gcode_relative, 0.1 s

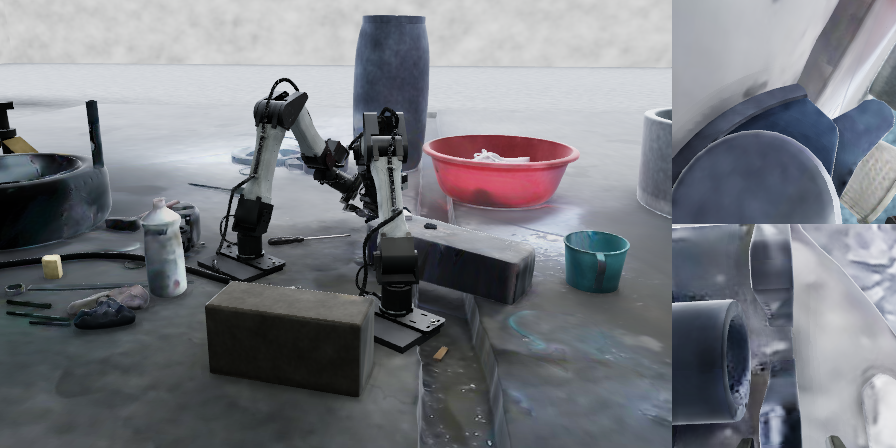R 417 111 52, 49 -2 -87, -9 -100 -3, 32. L 461 198 77, 56 -65 -51, 61 -10 79, 86. Camera -885 -864 558, 71 64 -31, 67 -74 0

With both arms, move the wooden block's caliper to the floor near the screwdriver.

T1 G91 G1 X-4.4 Y0.2 Z8.3 A-0.3 B0.0 C1.0 S32.0
T2 G91 G1 X-8.1 Y4.0 Z2.4 A0.6 B0.2 C-0.9 S85.7
